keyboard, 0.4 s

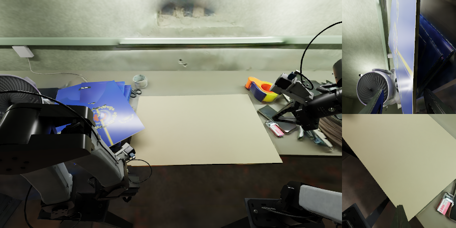R 315 360 294, -46 83 33, 63 3 78, 0. L -281 509 284, -41 14 90, 7 99 -12, 58. Camera 578, -2 75 66, 100 2 0

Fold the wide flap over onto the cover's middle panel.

L> d11 f2 s19 k1 e4 j1
